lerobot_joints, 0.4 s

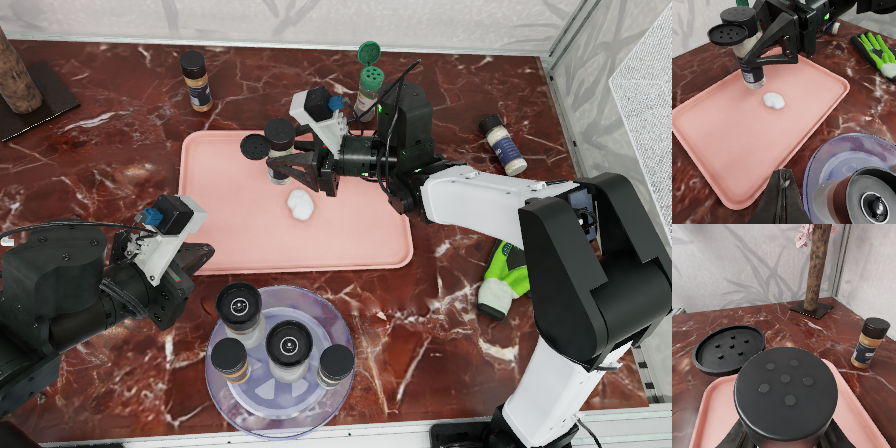R joints 22 111 61 29 -54 -16, 394 2 151, 21 95 -21, 98 -22 -2, 37. L joints -38 51 31 -10 9 4, 234 93 167, 58 -65 -50, -73 -68 3, 0. Camera 7 -1 711, 43 -11 -89, -6 -99 10
{"right_j1.pos": 22.0, "right_j2.pos": 111.1, "right_j3.pos": 61.0, "right_j4.pos": 28.5, "right_j5.pos": -53.6, "right_j6.pos": -16.3, "right_grip.pos": 40, "left_j1.pos": -37.6, "left_j2.pos": 51.3, "left_j3.pos": 30.9, "left_j4.pos": -9.8, "left_j5.pos": 9.2, "left_j6.pos": 4.1, "left_grip.pos": 0}

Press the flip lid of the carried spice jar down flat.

{"right_j1.pos": 23.4, "right_j2.pos": 105.7, "right_j3.pos": 56.9, "right_j4.pos": 24.7, "right_j5.pos": -59.2, "right_j6.pos": -20.0, "right_grip.pos": 0, "left_j1.pos": -36.5, "left_j2.pos": 55.2, "left_j3.pos": 31.0, "left_j4.pos": 0.7, "left_j5.pos": 10.6, "left_j6.pos": 5.5, "left_grip.pos": 0}
